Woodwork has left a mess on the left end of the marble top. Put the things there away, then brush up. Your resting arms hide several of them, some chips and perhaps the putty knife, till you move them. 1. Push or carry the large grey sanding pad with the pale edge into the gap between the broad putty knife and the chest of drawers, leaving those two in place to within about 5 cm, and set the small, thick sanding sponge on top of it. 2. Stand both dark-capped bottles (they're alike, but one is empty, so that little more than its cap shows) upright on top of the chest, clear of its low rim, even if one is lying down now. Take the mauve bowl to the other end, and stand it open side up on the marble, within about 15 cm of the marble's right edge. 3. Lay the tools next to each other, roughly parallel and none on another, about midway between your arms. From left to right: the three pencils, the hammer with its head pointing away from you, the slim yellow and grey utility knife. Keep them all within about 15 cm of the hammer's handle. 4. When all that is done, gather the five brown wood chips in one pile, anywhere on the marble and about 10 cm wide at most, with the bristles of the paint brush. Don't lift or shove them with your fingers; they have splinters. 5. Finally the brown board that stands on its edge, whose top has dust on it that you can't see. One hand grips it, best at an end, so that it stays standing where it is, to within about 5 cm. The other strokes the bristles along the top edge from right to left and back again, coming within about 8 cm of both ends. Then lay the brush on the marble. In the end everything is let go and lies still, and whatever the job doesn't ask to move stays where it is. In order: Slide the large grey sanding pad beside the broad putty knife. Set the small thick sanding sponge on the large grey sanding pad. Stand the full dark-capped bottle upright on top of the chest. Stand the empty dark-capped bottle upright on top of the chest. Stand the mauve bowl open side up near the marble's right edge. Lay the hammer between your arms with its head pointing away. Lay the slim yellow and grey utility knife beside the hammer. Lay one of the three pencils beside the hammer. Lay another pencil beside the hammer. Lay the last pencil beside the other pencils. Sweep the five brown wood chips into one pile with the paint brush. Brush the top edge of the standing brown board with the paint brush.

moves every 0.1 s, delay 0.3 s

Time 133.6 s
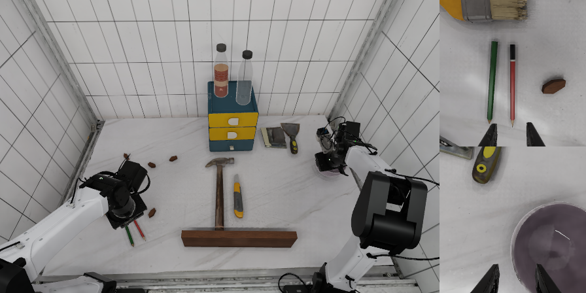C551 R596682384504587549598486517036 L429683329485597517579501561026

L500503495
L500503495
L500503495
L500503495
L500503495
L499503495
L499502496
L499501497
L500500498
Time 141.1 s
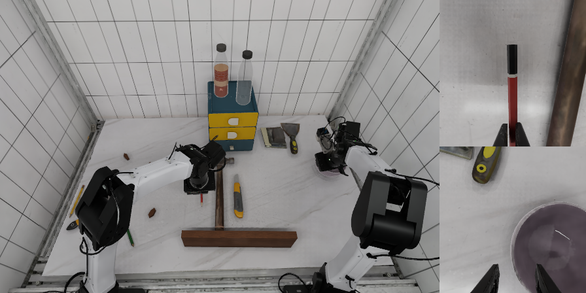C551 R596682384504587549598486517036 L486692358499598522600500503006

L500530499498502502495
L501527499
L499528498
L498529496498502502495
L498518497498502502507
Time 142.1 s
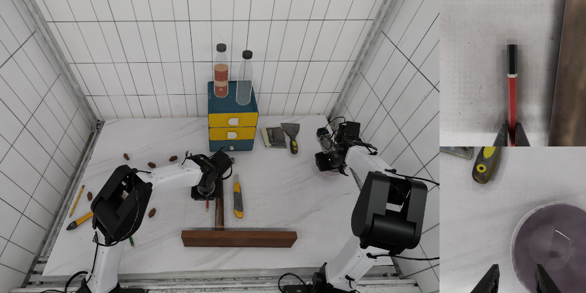C551 R596682384504587549598486517036 L488702357499598521600501500017

L480453509500500501500
L459453520499500503500
L434473528494500507500
L416493533491501511500
L411504527488503511507
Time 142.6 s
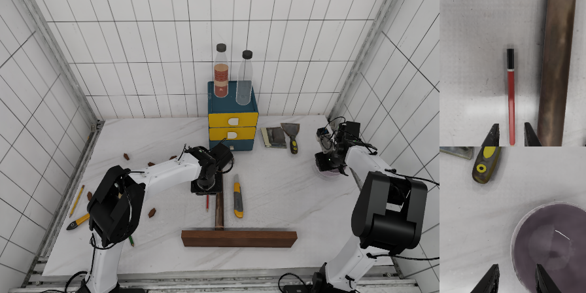C551 R596682384504587549598486517036 L483688362499597522600500501022

L413506520487506510507
L416506514487507508506
L416507510486507506500
L415507503486507505500
L415506498485508503500
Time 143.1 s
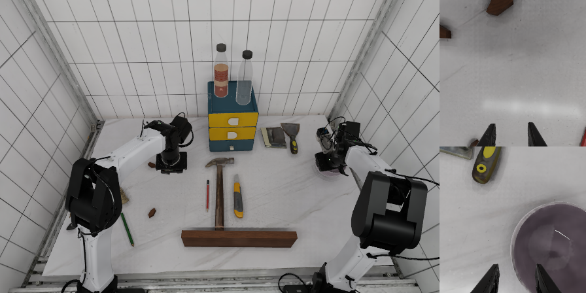C551 R596682384504587549598486517036 L447683375489599513599510507030

L415506490485508502505
L416505486485508500505
L418505478485508498505
L419504473485508497500
L423503465485508495500
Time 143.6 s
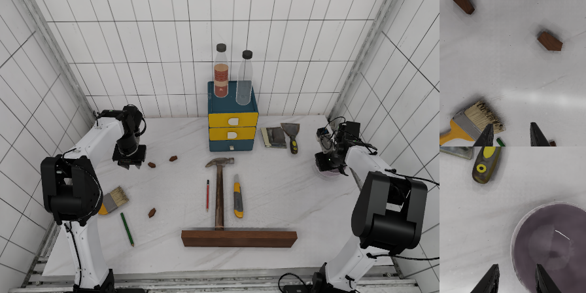C551 R596682384504587549598486517036 L409680375486599501599513506035

L426503461486508493500
L435503458487508492500
L443504458489508492500
L462513465489508491500
L476521472490508491500
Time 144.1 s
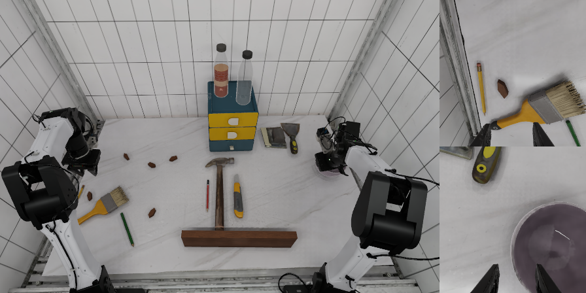C551 R596682384504587549598486517036 L375676361490599490599511505037

L491526483491507492500
L501528491492506492500
L506525494493504493500
L506521496494503494500
L506518496495502495500
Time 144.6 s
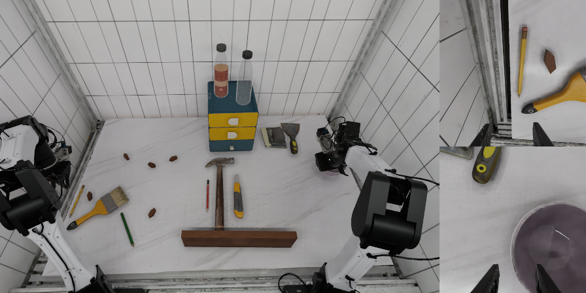C551 R596682384504587549598486517036 L365678353494599484600506500037

L505516496496502496500
L505516496496501496500
L505516496496501496500
L505514497496501496500
L505514497496501496500
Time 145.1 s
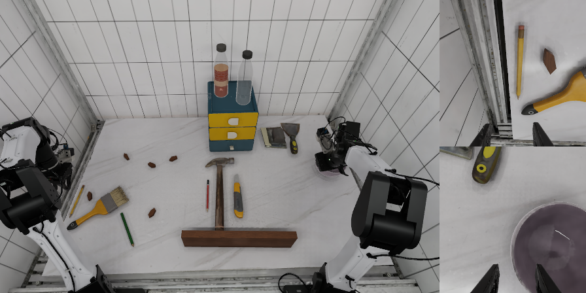C551 R596682384504587549598486517036 L365680352496598483600504499037

L505514497496501496500
L504514497496501496500
L504514497496501496500
L504513497497501496500
L504511497497501497500
L504510498497501497500
L504510498497501497500
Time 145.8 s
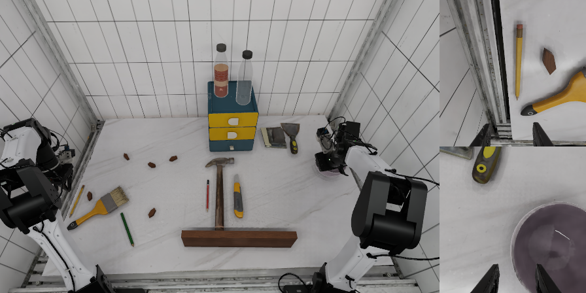C551 R596682384504587549598486517036 L365681352496598482600504499037

L504510497497501497500
L503510497497501497500
L503510497497501497500
L504510498497501497500
L504510498497501497500
L504510498497501497500
L503510497497501497500
L503510497497501497500
L503509497498501498500
L503507498
L503506498
L501504499
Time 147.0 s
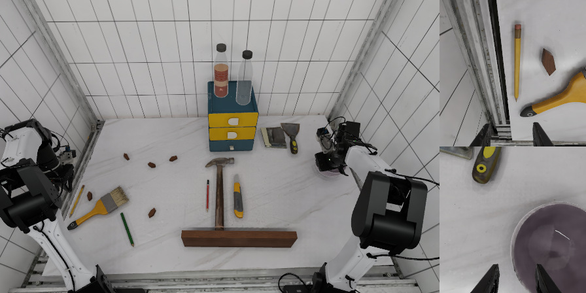C551 R596682384504587549598486517036 L365682352498598480600502499037

L501504499
L502510498
L503515498
L503527496499500498491
L501534498501500499491
L500539499501500499495
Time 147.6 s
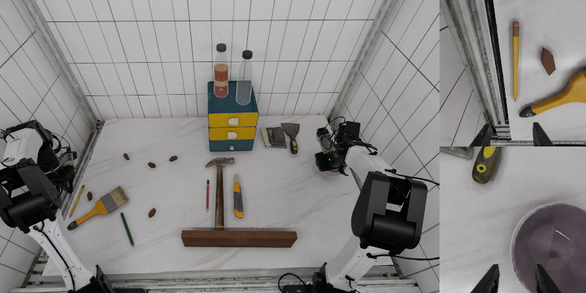C551 R596682384504587549598486517036 L366685351499598478600501499035

L500539500
L498531504
L498526504
L497521504
L498519502
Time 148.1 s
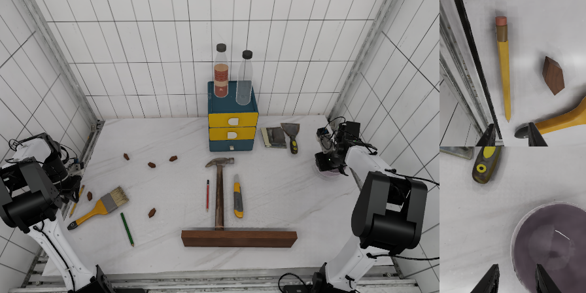C551 R596682384504587549598486517036 L368697349500597477600500499029

L499519500
L500519499
L500519499
L500519498
L500519498499500499472
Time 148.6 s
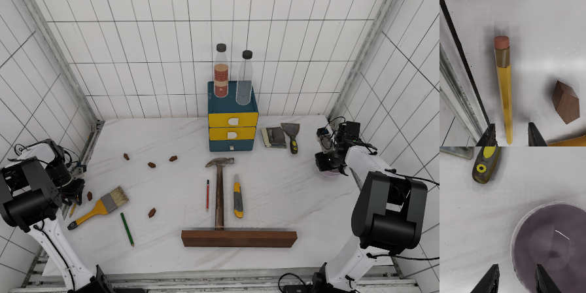C551 R596682384504587549598486517036 L367702350499598479600501498029

L500518498499500499472
L500518498499500499489
L499518498499500499495
L499518498499500500495
L499518497499500500495
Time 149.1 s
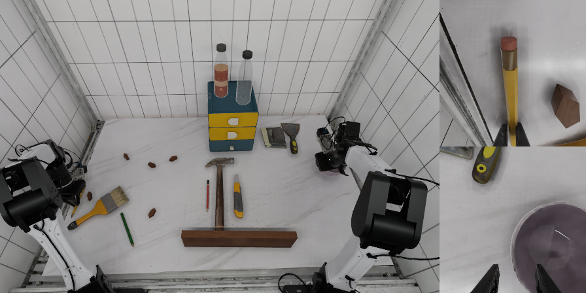C551 R596682384504587549598486517036 L368702350499598479600500498007

L498507499
L498496500501500501495
L497486500
L497475500
L497468500500500501495
L497464499
L498468497
L500473494
L501479494
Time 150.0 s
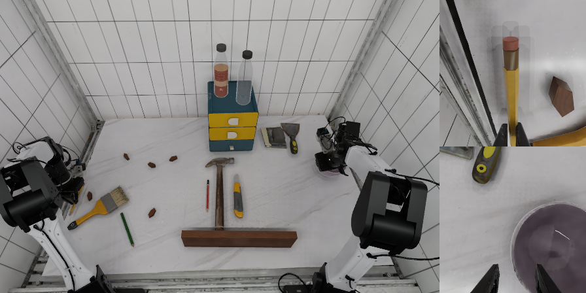C551 R596682384504587549598486517036 L367697351499598480600501498007

L500482496
L499483498
L498484499
L497485500503500502495
L497485500503500502495
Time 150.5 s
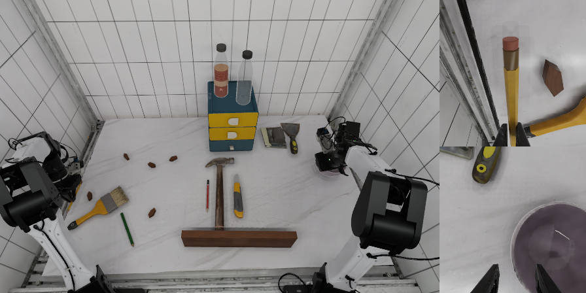C551 R596682384504587549598486517036 L368694350501597477600499498007

L497485500503500502495
L497485500503500502495
L497485500503500502495
L497485500502500502495
L497487500
L498492500
L499497499
L500498498
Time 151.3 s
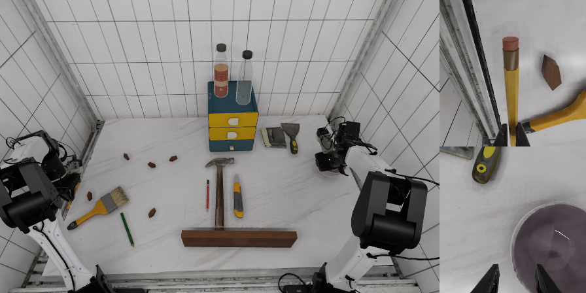C551 R596682384504587549598486517036 L367691350500598479600500499007

L499498499
hold
hold
hold
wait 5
L508501505
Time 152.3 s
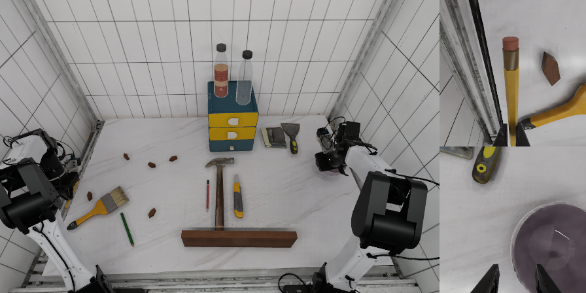C551 R596682384504587549598486517036 L367690350500598479600500498007

L516503510501500499495
L531506519
L544510526500499498495
L562510533
L573511536501497498495
L582513532500495498495
L586516527498493497495
L588517520497492497495
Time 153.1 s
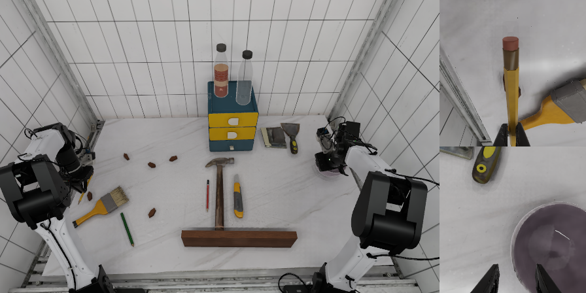C551 R596682384504587549598486517036 L383689360498598482600501493007

L588518514496491498495
L589519504495491498495
L589518499495492499495
L588518491494492499495
L588518487494491499495
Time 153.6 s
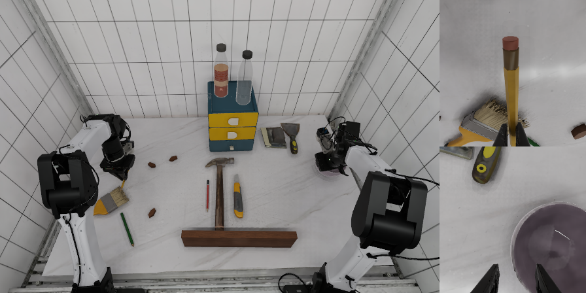C551 R596682384504587549598486517036 L422689370499599485600500492007

L586519479493491500495
L585519473493491501495
L580519467492492501495
L575518464492492502495
L562522467493492502495
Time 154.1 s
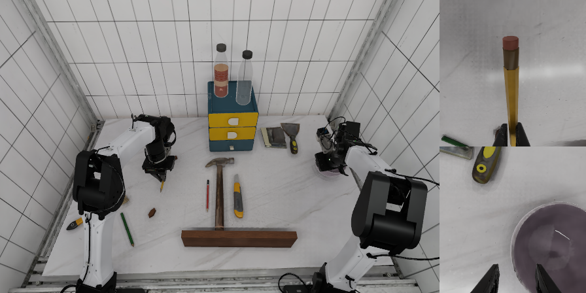C551 R596682384504587549598486517036 L454690366500599484600499493007

L552526470494492502495
L531535478495492503495
L517543487495493503495
L504544493495493503495
L501541496496495503495
